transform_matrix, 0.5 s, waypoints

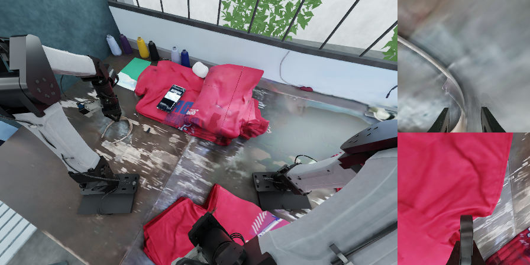R -126 -15 120, 27 26 -93, 69 62 38, 11. L 305 384 20, -15 15 -98, 91 41 -8, 36. Camera -85 0 563, 49 -2 -87, -2 -100 1
right matrix: -0.670 0.690 0.273 -0.126 0.742 0.617 0.261 -0.015 0.012 0.377 -0.926 0.120; gripper: 0.011
left matrix: -0.389 0.909 -0.150 0.305 0.900 0.409 0.149 0.384 0.197 -0.077 -0.977 0.020; gripper: 0.036

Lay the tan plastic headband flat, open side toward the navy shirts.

right matrix: -0.693 0.559 0.456 -0.141 0.721 0.553 0.418 -0.076 -0.018 0.618 -0.786 0.105; gripper: 0.000
left matrix: -0.385 0.908 -0.162 0.303 0.901 0.408 0.148 0.384 0.200 -0.089 -0.976 0.015; gripper: 0.000
